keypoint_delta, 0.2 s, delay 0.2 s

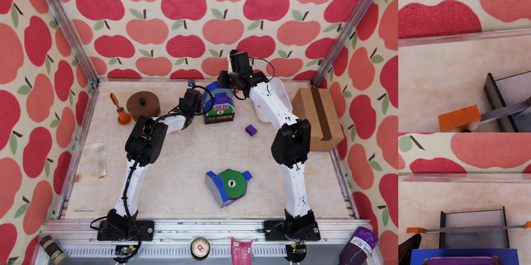R 117 760 718, -28 68 68, 96 25 14, 46. L -22 904 729, 9 50 86, 99 0 -10, 0. Camera 963, 1 86 51, 100 -1 0

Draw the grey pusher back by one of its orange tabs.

R501488499541505512454482500 L500500500499500500499500500
